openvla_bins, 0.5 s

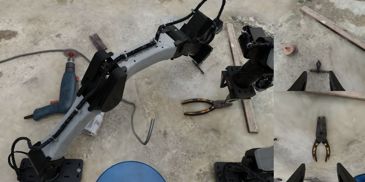R 298 7 757, -18 46 87, 11 89 -44, 54. L 244 -150 836, 57 -3 82, 60 70 -39, 39. Camera 775, -1 -47 -88

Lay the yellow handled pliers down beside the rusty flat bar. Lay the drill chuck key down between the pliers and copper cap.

done
